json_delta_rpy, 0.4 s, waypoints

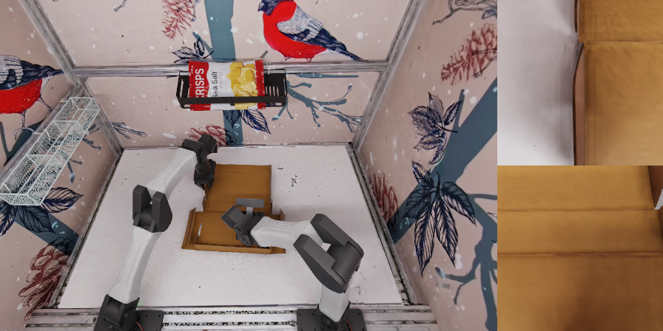R 282 -65 14, 63 -4 -77, -7 -100 -1, 41. L 475 112 38, 24 -2 -97, -7 -100 1, 23. Camera -127 -76 887, 65 1 -76, 0 -100 -2

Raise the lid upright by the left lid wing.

{"right": {"position": {"x": -6.5, "y": -5.8, "z": -6.7}, "rotation": {"roll": -1.0, "pitch": 2.0, "yaw": 0.4}}, "left": {"position": {"x": -0.8, "y": 1.0, "z": -3.2}, "rotation": {"roll": 0.0, "pitch": 0.4, "yaw": 0.0}, "grip": 0.19}}
